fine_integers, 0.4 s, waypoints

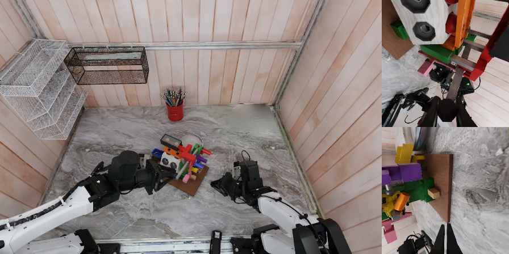R 230 -155 59, 41 70 -59, -29 -51 -81, 1. L 213 9 199, 37 -81 -46, 45 -28 85, 21. Camera -115 -55 858, 63 -1 -77, -3 -100 -1
22957,-15504,5935,-21410,5681,-3055,144,21275,910,19895,19207,7248,791,2059

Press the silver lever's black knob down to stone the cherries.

22967,-15506,5935,-21412,5699,-3073,177,20912,1665,13779,19347,7625,873,549
